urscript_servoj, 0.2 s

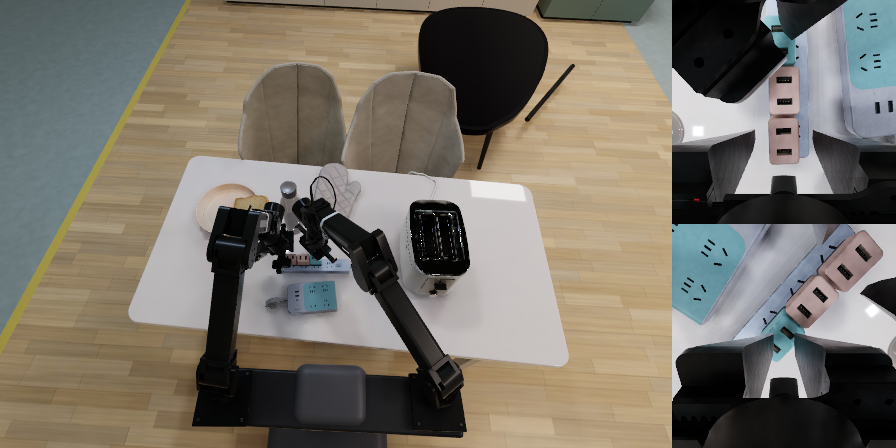R joints 36 162 136 -62 -2 82, 410 67 87, -5 6 -100, 72 69 0, 17. L joints -9 137 83 -30 19 -98, 407 144 70, 0 -29 -96, -100 0 0, 53. Camera -93 8 1131, 51 -1 -86, 2 -100 2
servoj([0.6237, 2.8329, 2.3703, -1.0827, -0.0311, 1.4238]) # right
rq_move(202) # right
servoj([-0.1507, 2.3956, 1.4552, -0.5196, 0.3297, -1.7091]) # left
rq_move(94) # left

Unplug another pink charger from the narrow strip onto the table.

servoj([0.6279, 2.8474, 2.3616, -1.0756, -0.0266, 1.4289]) # right
rq_move(206) # right
servoj([-0.1541, 2.4321, 1.4596, -0.4855, 0.3305, -1.7129]) # left
rq_move(90) # left
